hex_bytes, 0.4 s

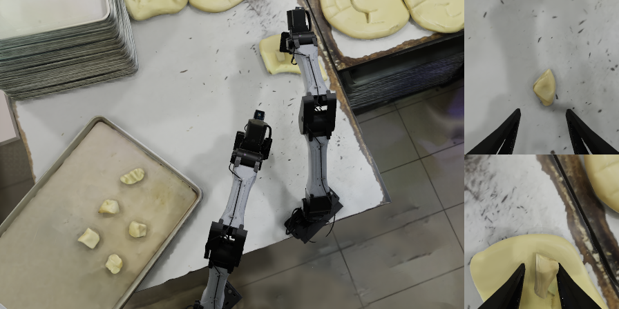R 219 1407 702, 6 90 43, 99 -1 -11, 48. L 74 1386 347, 11 88 46, 97 0 -24, 68. Camera 1459, 0 98 21, 100 0 0

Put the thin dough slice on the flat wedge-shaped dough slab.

7E38105757FD7FA8027B6800800800800800800452
